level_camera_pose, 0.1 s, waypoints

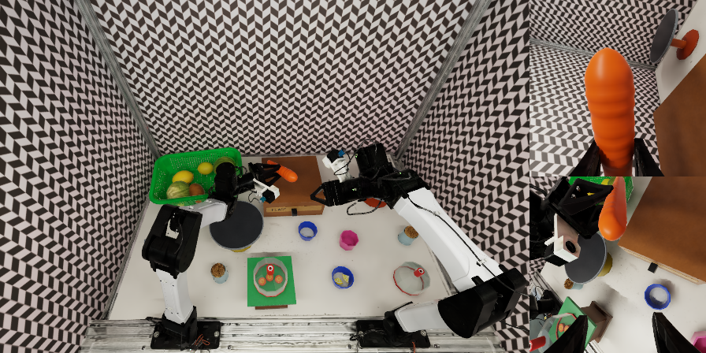R 155 610 427, -64 69 33, 74 45 50, 59. L 30 647 553, 91 -3 40, 12 98 -19, 28. Camera 892, -1 77 63, 100 2 0
R539652357436569533574545550059 L507662388591497540512598481028

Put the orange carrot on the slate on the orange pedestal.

L517661378597487519506595532000
